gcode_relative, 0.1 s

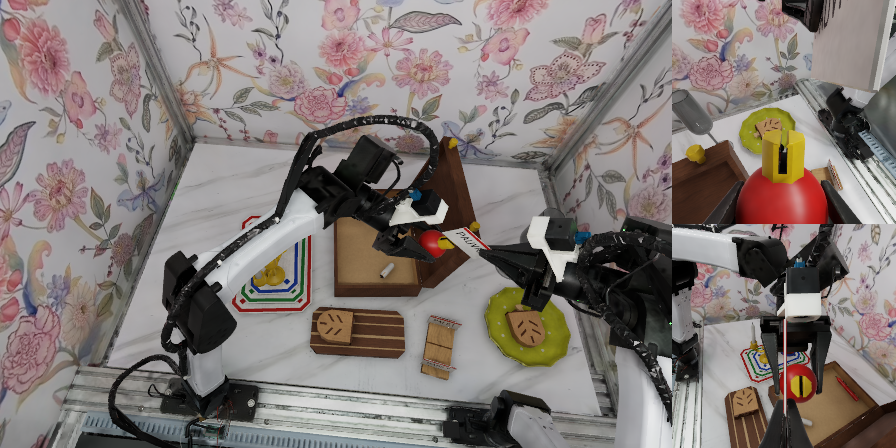R 188 -171 407, 39 90 -22, 92 -37 11, 1. L 241 -106 331, -29 -89 -36, -94 34 -9, 49. Camera -101 41 899, 54 4 -84, 9 -100 2

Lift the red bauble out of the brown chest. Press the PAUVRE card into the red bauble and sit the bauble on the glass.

T1 G91 G1 X1.1 Y2.7 Z-0.8 A-0.1 B-0.1 C0.0 S0.0
T2 G91 G1 X0.0 Y0.0 Z0.0 A0.0 B0.0 C0.0 S38.4
